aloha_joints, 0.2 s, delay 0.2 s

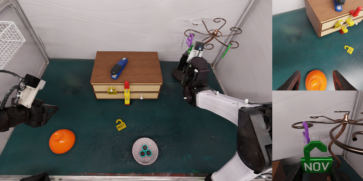R joints 12 100 60 41 27 0, 519 -276 266, 96 -28 2, -28 -96 -1, 43. L joints 15 50 55 -53 27 27, 249 294 237, 69 -29 -67, -38 -92 0, 56. Camera -20 -4 688, 61 -3 -79, 0 -100 3
[0.268, 0.870, 0.966, -0.932, 0.475, 0.472, 0.61, 0.211, 1.746, 1.043, 0.723, 0.472, 0.005, 0.47]

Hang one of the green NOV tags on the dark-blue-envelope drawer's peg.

[0.268, 0.870, 0.966, -0.932, 0.474, 0.472, 0.62, 0.315, 1.610, 0.841, 0.719, 0.590, 0.037, 0.43]
